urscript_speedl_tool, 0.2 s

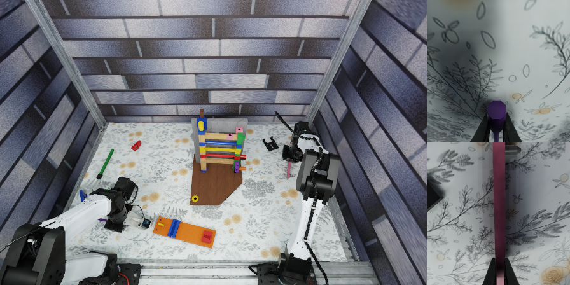R 373 858 604, 8 96 25, 96 -1 -29, 10. L -367 861 300, -22 97 5, -18 0 -98, 16. Camera 875, 0 77 64, 100 0 0

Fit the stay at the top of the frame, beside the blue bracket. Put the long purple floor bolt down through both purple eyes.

speedl(in_tool([-0.002, 0.001, -0.065, 0.01, -0.06, -0.01]), a=5) # right
rq_move(255) # right
speedl(in_tool([-0.013, 0.041, -0.076, -0.16, 0.03, 0.04]), a=5) # left
rq_move(255) # left
